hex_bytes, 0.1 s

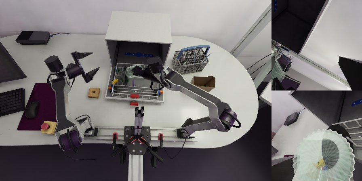R 13 638 469, -59 55 59, 76 63 17, 63. L -212 580 492, 77 11 63, -23 -87 43, 87. Camera 920, 1 88 48, 100 -1 0

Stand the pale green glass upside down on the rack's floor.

7C781681677C7987C0BEC87982C77979B8AF7DC048
